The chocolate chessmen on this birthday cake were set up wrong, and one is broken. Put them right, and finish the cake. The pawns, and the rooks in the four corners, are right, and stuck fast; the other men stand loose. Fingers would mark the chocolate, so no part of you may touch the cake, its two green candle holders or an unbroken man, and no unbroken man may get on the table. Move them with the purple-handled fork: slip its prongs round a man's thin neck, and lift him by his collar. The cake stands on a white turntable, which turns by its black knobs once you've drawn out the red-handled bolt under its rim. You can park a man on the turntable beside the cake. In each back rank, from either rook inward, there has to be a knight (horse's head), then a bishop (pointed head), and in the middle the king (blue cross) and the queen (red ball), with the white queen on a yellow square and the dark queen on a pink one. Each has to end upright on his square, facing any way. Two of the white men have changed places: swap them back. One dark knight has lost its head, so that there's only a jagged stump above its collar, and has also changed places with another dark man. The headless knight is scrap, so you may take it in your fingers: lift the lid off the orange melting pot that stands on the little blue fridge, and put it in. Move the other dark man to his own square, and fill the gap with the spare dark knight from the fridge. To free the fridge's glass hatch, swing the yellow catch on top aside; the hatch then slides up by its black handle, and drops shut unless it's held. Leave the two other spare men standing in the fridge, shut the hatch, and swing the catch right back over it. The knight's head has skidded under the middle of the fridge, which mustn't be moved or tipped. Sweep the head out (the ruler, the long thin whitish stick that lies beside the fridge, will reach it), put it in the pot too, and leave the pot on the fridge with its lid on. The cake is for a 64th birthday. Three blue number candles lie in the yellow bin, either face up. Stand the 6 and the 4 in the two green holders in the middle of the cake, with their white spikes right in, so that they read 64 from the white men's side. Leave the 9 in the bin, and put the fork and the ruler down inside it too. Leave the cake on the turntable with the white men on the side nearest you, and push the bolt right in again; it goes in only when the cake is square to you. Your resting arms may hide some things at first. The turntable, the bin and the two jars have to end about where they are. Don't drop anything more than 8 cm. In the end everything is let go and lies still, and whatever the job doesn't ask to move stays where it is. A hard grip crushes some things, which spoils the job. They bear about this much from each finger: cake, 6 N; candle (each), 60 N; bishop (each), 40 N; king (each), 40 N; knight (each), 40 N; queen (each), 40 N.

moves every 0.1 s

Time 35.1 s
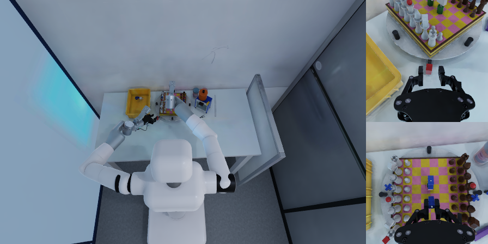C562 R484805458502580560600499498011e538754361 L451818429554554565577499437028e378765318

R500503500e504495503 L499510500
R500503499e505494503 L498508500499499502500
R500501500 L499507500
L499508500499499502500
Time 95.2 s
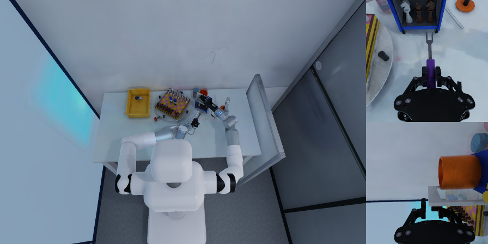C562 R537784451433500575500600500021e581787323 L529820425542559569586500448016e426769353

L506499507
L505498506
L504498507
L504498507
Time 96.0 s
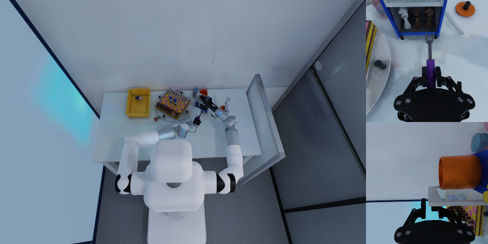C562 R537784451433500575500600500021e581787323 L532820429542559569586500448016e430768354

L500498501
L500499502
hold
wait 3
L505500507
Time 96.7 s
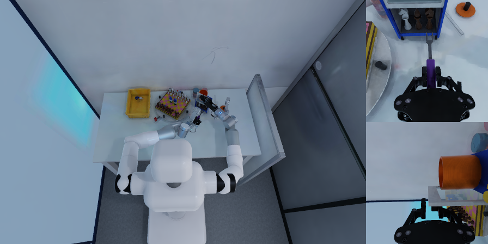C562 R537784451433500575500600500021e581787323 L532820429542559569586500448016e431768355

L510500515
L507499512
L505499511
L506500511
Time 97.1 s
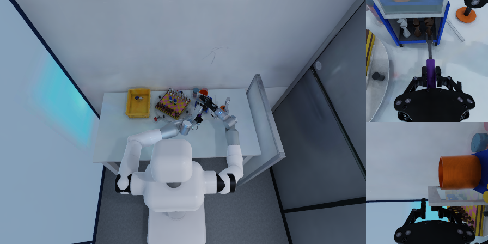C562 R537784451433500575500600500021e581787323 L535820434542559569585500448016e436767356

L507500511
L504500507
L503500506
L503500507
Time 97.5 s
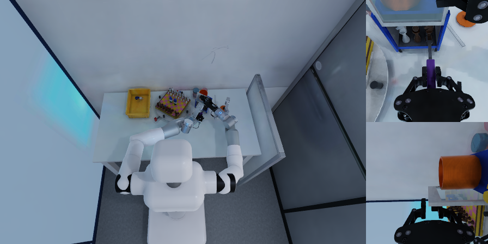C562 R537784451433500575500600500021e581787323 L537820437542559569585500448016e439766356

L503500507
L503500507
L502500504
L502500503
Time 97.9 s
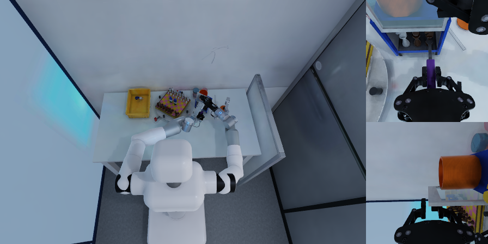C562 R537784451433500575500600500021e581787323 L538820439542559569586500448016e442765356

L502501504
L501500503
hold
hold
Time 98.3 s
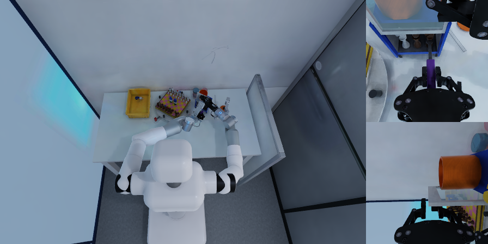C562 R537784451433500575500600500021e581787323 L539820440542558569586500448016e442765357

hold
L500497500
L500493500
L500490500
L498490501
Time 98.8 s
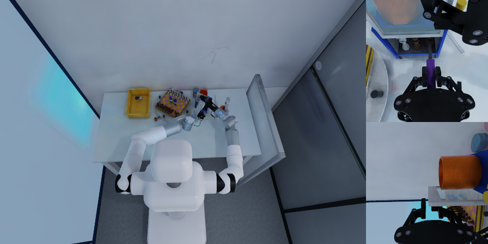C562 R537784451433500575500600500021e581787323 L539817440542559569585500448016e442764357

L497494499
L496498497
L490501487
L487502481
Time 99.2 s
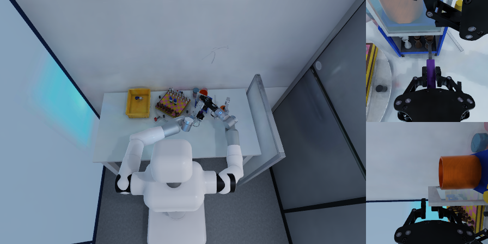C562 R537784451433500575500600500021e581787323 L537815437542558570586501448016e438764357

L488503481
L494501488
L494501491
L493501490
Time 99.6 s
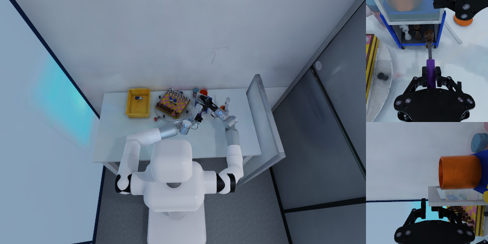C562 R537784451433500575500600500021e581787323 L534815432542558570585501448016e433766356

L493502490
L494502492
L495502493
L495502493
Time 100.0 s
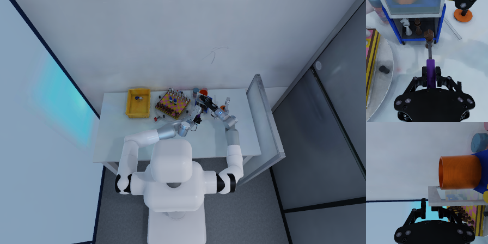C562 R537784451433500575500600500021e581787323 L532815429542558570585501448016e430767355

L495502492
L495502493
L496502496
L498502498
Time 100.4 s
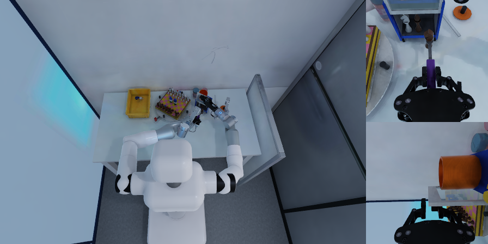C562 R537784451433500575500600500021e581787323 L531815427542558569585500448016e428767355

L499502499
L499502499
L499502499
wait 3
L486497494
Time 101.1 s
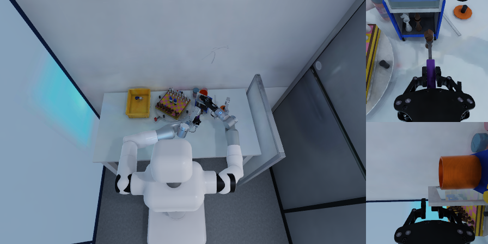C562 R537784451433500575500600500021e581787323 L530816426542558569585500448016e427767354

L473494488
L475495490
R500511500 L477494489
R500522500 L472493486
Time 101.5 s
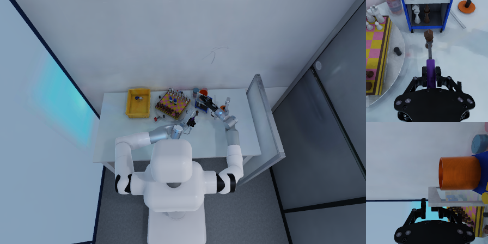C562 R538785452434499575500600501021e581787323 L519813422542558570586500448016e416767352

R499525500 L475494489
R497526499 L476494488
R497528499 L472492486
R497525499 L475495490
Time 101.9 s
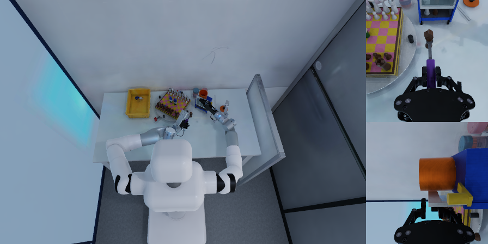C562 R538795451434500575500600501021e580788324 L508811417542559570586500448016e404765347

R497524500 L476494489e476501485
R497526500 L472493486e472500481
R497524500 L476494489
R497517500 L478493489
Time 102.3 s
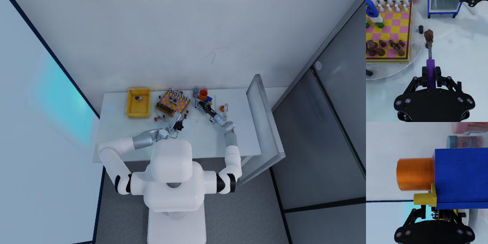C562 R538803451434500575500600500021e579787325 L498809412541559570586500449016e395764341

R497512500 L473492487
R497510500 L476494490
R505506490500499499500 L476494490
R514503480 L472493489
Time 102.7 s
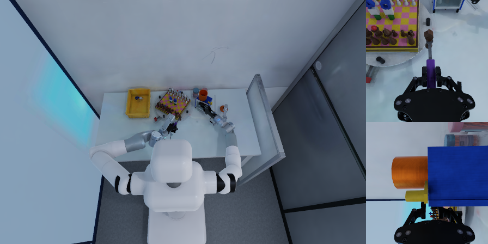C562 R539805449433500574500600501021e580787324 L487807407542559569586500448016e385760334

R516504481 L475494492
R511502485503498493500 L474496498
R508500486506497487500 L470498502
R507500490505498489500 L474499504
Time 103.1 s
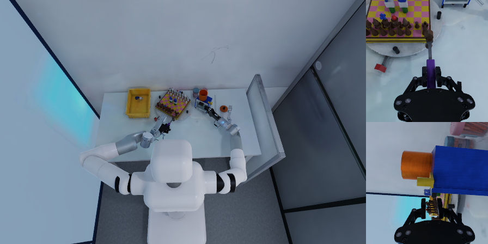C562 R545804444432502573511599507021e586786319 L476806406542559569586500448016e378755326

R504501491505497489500 L487503516
R503501490506496487500 L494507528500500499490
R504500492505497490500 L494507528
R503501492505497488500 L497502514e504506502
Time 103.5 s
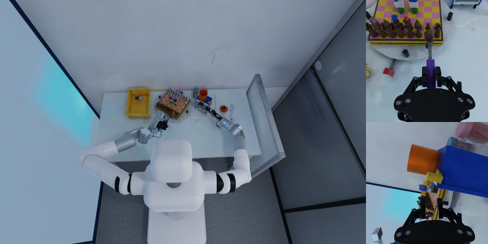C562 R547803441429507570527595517021e591784317 L472809414541559569586500449016e378755327

R504501490507496484500 L501498504e502505499
R506498490509496483500
R506499491508496483500
R505500493508495483500
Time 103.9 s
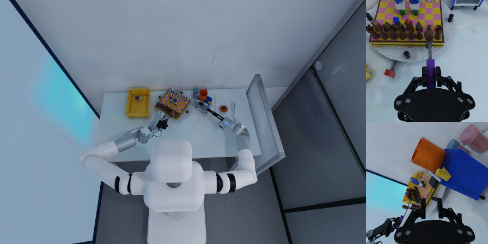C562 R550802437428516568547583531021e597780315 L472808414542559570586500449016e378756326

R506499496509495483500
R506497499509496483500
R505496500509496484500
R505496502509496484500
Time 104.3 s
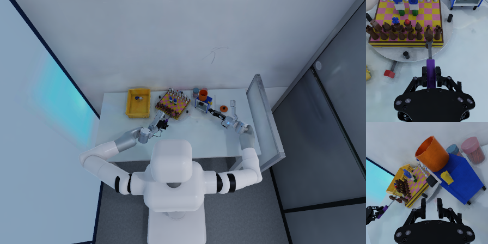C562 R552801437429524566563564544021e601775315 L472808414542559569586500449016e378756326

R506497504508496483500
R505496507509495483500
R505495509509495483500
R506496510509496483500
